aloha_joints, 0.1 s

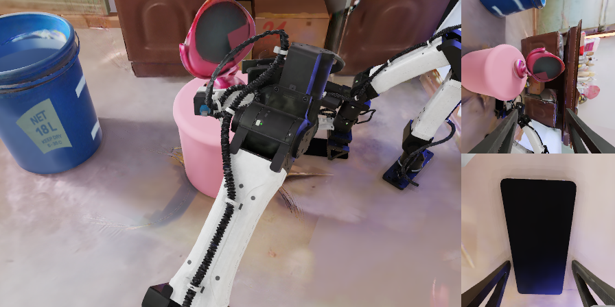R joints 25 81 38 -37 -2 -11, 215 -295 14, 14 10 -99, 59 -81 0, 93. L joints -75 80 113 -59 -45 -103, 200 124 478, 85 -42 -30, 23 -22 95, 70. Camera -153 517 865, 49 -48 -73, -70 -71 0
[-1.302, 1.389, 1.969, -1.025, -0.792, -1.801, 0.74, 0.432, 1.422, 0.658, -0.641, -0.034, -0.197, 0.99]

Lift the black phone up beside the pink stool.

[-1.302, 1.389, 1.969, -1.025, -0.792, -1.801, 0.74, 0.427, 1.435, 0.666, -0.648, -0.041, -0.206, 0.55]
